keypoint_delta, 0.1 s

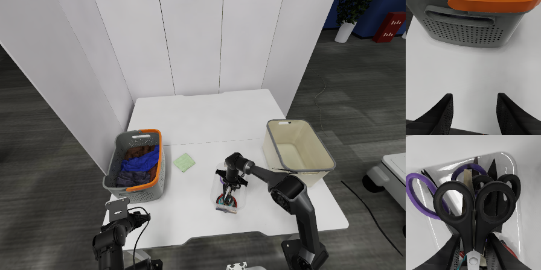R 121 870 459, -1 100 0, 88 0 -47, 23. L -293 721 248, -14 82 55, 97 0 25, 41. Camera 936, -2 73 69, 100 3 0

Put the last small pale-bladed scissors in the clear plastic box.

R499495500518500490478500512 L500500500504500501496499499
